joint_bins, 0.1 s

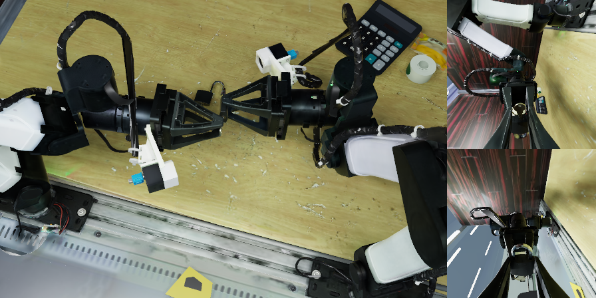R joints 30 85 26 61 -73 93, 176 -14 200, -24 97 -1, -2 -1 -100, 32. L joints -52 58 15 41 30 91, 134 2 204, 15 -99 -5, -2 5 -100, 20. Camera -207 -111 854, 42 12 -90, 27 -96 0

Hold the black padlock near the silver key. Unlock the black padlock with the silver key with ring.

128 128 128 128 128 128 0 129 128 128 128 129 128 0
